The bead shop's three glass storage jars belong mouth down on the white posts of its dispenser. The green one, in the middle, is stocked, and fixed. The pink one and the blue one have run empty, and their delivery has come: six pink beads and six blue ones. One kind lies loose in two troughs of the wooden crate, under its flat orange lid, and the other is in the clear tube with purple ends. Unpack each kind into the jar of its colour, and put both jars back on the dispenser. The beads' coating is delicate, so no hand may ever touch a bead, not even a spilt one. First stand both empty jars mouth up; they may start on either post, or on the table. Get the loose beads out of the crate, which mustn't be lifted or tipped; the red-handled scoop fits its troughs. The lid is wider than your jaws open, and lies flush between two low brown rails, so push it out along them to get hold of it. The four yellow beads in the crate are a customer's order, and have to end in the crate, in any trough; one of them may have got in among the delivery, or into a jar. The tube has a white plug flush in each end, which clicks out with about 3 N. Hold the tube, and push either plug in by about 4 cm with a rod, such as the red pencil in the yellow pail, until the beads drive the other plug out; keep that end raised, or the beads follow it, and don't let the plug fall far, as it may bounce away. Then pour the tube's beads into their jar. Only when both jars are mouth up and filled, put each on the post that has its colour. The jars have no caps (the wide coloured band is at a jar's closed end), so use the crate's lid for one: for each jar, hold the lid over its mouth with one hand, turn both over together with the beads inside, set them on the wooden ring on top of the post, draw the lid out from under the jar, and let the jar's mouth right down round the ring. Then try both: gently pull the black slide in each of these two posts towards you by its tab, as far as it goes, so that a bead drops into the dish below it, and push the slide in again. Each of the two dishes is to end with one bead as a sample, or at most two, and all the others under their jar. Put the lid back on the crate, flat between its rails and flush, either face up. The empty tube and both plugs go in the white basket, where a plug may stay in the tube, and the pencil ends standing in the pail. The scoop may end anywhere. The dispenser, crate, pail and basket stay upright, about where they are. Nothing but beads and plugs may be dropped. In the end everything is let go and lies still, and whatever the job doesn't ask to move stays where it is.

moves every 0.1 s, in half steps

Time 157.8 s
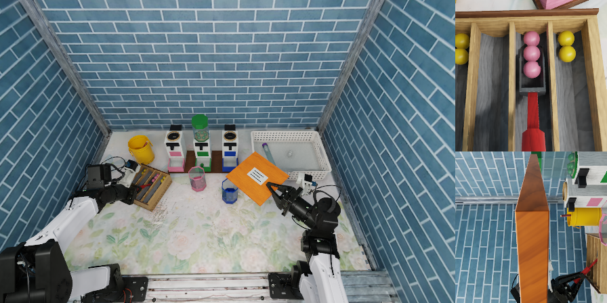C551 R536659344427499569500600502006 L415696359525576560592500462014

L500514504490494503490
L498514499490496503490
L498508504497496501490
L500502511503498499490
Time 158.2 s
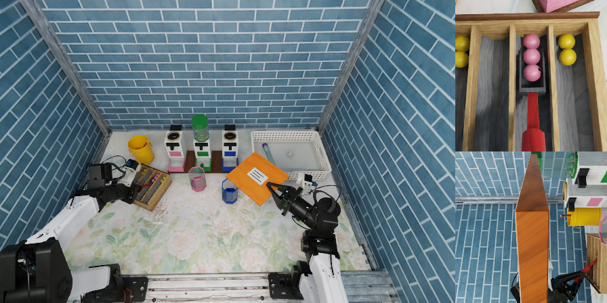C551 R536659344427499569500600502006 L416696360525576560592500462014

L499504508510498496490
L498504506516498493490
L501506498521500491490
L498502495522500489490
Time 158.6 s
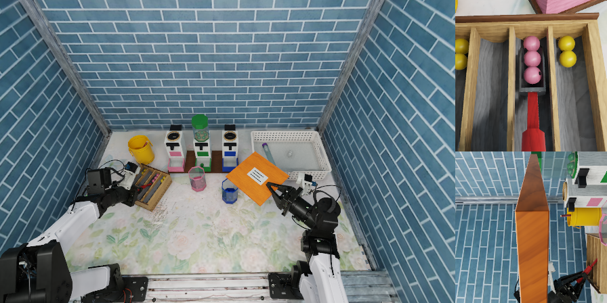C551 R536659344427499569500600502006 L416698359526572564592500462014

L498504488518500488490
L500510483513500488490
L502496479511500489490
L502484475508500490490
